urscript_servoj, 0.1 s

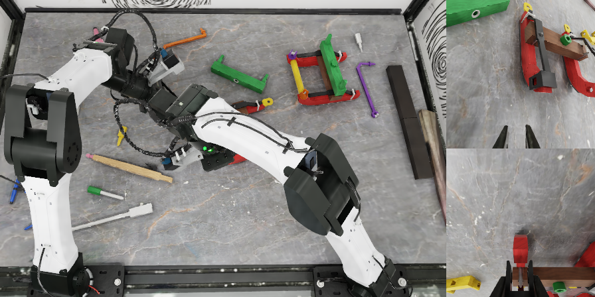R joints 52 130 112 -82 13 -54, 277 -9 79, 8 -27 -96, 95 30 -1, 23. L joints -9 134 99 -54 54 52, 417 101 57, -11 -80 -59, -85 -23 47, 15. Camera -7 5 853, 36 -2 -93, -1 -100 2
servoj([0.9067, 2.2678, 1.9585, -1.4361, 0.2303, -0.9418]) # right
rq_move(191) # right
servoj([-0.1620, 2.3353, 1.7302, -0.9367, 0.9379, 0.9084]) # left
rq_move(213) # left

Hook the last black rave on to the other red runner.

servoj([0.9203, 2.2828, 1.9607, -1.4353, 0.2627, -0.9114]) # right
rq_move(197) # right
rq_move(214) # left
